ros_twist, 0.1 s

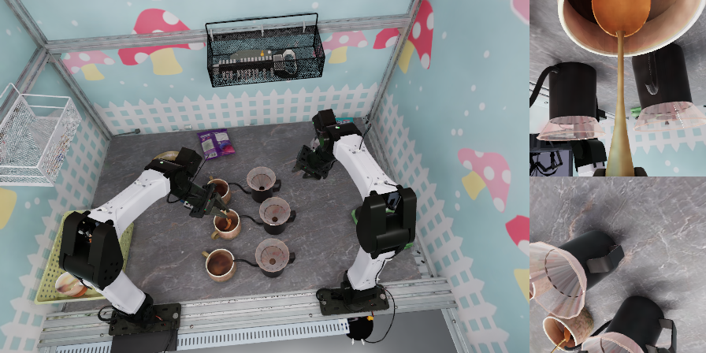R 361 -189 180, 18 41 -89, -36 -82 -45, 39. L 253 56 156, -20 -66 -72, 92 -38 9, 16. Camera -137 -48 933, 55 -3 -84, -8 -100 -2

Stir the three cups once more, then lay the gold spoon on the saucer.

right_twist: {linear: {x: 0.000, y: 0.000, z: 0.000}, angular: {x: 0.00, y: 0.00, z: 0.00}}
right_gripper: {position: 0.040}
left_twist: {linear: {x: 0.000, y: -0.002, z: 0.004}, angular: {x: 0.00, y: 0.00, z: 0.00}}
left_gripper: {position: 0.000}
